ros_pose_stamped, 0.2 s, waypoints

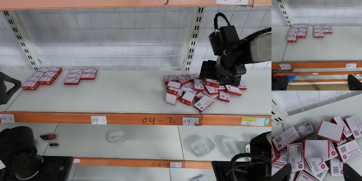R 329 -285 85, 61 -21 -76, -33 -94 0, 82. L 109 352 229, 85 -3 -53, -2 -100 3, 94. Camera -178 -6 473, 74 5 -67, 4 -100 -3
right_pose: {position: {x: 0.3289, y: -0.2853, z: 0.0849}, orientation: {x: 0.925, y: -0.159, z: 0.339, w: 0.058}}
right_gripper: {position: 0.0820}
left_pose: {position: {x: 0.1094, y: 0.3516, z: 0.2291}, orientation: {x: 0.874, y: -0.001, z: 0.485, w: 0.016}}
left_gripper: {position: 0.0940}

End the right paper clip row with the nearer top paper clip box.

right_pose: {position: {x: 0.3421, y: -0.2873, z: 0.0784}, orientation: {x: 0.917, y: -0.163, z: 0.359, w: 0.054}}
right_gripper: {position: 0.0813}
